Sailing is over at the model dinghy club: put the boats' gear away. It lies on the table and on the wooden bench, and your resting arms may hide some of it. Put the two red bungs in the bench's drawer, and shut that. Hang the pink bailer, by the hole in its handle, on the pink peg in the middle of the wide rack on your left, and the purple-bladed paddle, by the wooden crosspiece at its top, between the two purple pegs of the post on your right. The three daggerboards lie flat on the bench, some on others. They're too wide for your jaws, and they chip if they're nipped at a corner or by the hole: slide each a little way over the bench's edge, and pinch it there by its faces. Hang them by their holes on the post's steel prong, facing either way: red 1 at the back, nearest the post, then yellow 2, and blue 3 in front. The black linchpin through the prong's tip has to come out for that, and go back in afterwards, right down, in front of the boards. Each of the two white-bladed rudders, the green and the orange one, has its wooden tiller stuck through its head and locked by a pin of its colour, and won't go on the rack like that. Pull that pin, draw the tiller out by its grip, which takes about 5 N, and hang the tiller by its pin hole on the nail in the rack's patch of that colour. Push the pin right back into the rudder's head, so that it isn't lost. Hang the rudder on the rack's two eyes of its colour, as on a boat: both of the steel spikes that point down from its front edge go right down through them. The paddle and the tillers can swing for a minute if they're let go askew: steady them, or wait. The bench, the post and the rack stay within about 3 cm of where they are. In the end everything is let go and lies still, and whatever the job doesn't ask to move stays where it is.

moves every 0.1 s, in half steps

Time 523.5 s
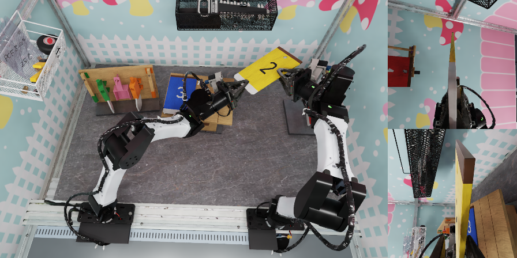C561 R569651388447523582532595494023 L545659386584476549469405507004

R505512516
R505512514
R507512512
R507512512
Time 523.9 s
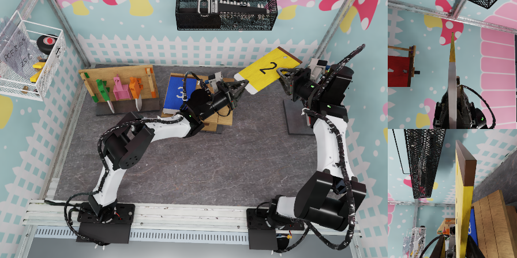C561 R569651388447523582532595494023 L545659386584476549469405507004

R507512512
R507512512
R506512510
R506512510
R506510508
R504508508
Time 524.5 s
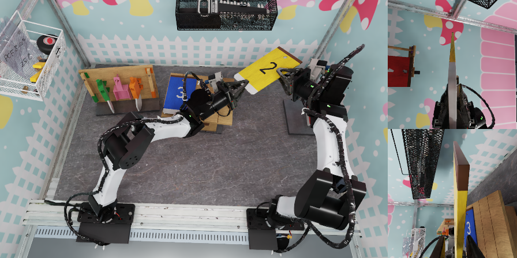C561 R569652389448523582532595493023 L545659386584476549469405507004

R504506508
R504506508
R504506506
R504506506
R504506506
R504506506
R504506506
R504506506
R504502504
hold
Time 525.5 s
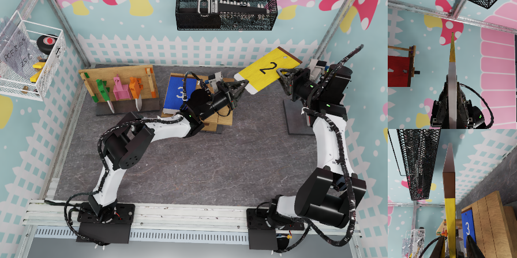C561 R569653390448524582532595492023 L545659386584476549469405507004

hold
hold
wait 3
R500496500502500500477
R500496500502500500477
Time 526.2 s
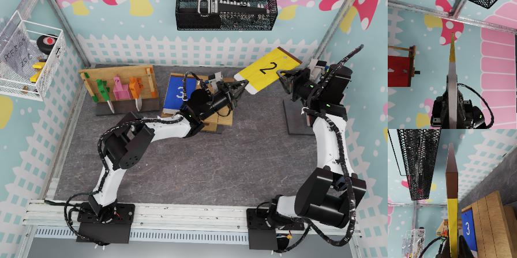C561 R569653390448524582532595493007 L545659386584476548469405507004

R500498500502500500492
hold
hold
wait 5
L500498498500500498520
